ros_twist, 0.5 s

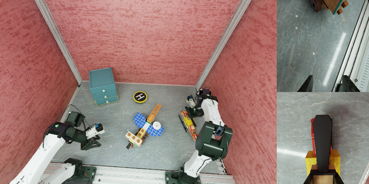R 365 -394 124, 16 4 -99, 22 -98 -1, 30. L 137 187 171, 5 -60 -80, -90 -38 23, 44. Camera -78 -48 896, 63 3 -77, 6 -100 1

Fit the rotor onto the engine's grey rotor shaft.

right_twist: {linear: {x: 0.000, y: 0.000, z: -0.006}, angular: {x: 0.00, y: 0.00, z: 0.00}}
right_gripper: {position: 0.000}
left_twist: {linear: {x: 0.000, y: 0.000, z: 0.000}, angular: {x: 0.00, y: 0.00, z: 0.00}}
left_gripper: {position: 0.044}
